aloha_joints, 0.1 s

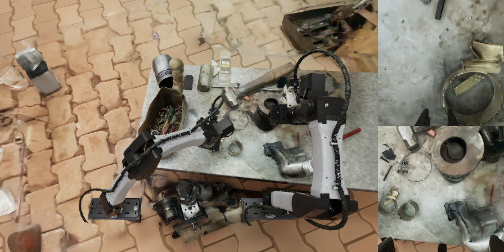R joints -4 76 94 -83 -3 -3, 273 -326 258, 42 2 -91, 0 -100 -2, 93. L joints -59 127 103 -55 -12 -44, 272 -74 18, 27 -5 -96, -25 -97 -2, 20. Camera -123 6 951, 46 0 -89, 0 -100 0
[-1.035, 2.222, 1.801, -0.960, -0.212, -0.762, 0.22, -0.066, 1.334, 1.644, -1.454, -0.045, -0.055, 1.00]

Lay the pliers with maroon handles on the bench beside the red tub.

[-1.009, 2.072, 1.842, -1.093, -0.217, -0.725, 0.22, 0.118, 1.306, 1.585, -1.391, 0.038, 0.207, 1.00]
